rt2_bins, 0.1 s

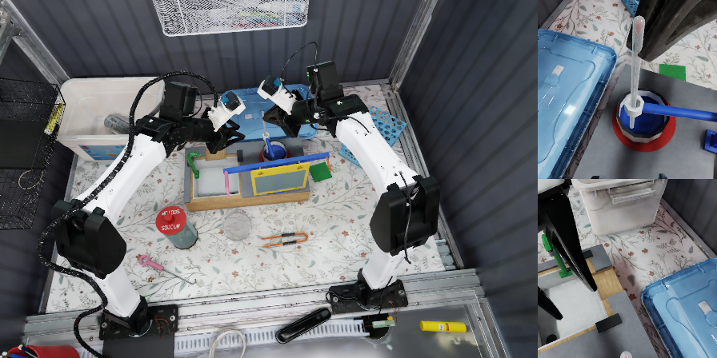R 429 -82 267, 37 77 -52, 91 -42 2, 4. L 413 -1 237, 28 -76 -59, -94 -34 0, 30. Camera -91 -49 923, 46 -3 -89, -10 -99 -2

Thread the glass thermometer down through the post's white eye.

0 127 127 127 126 131 126 174 128 128 128 128 128 128 172
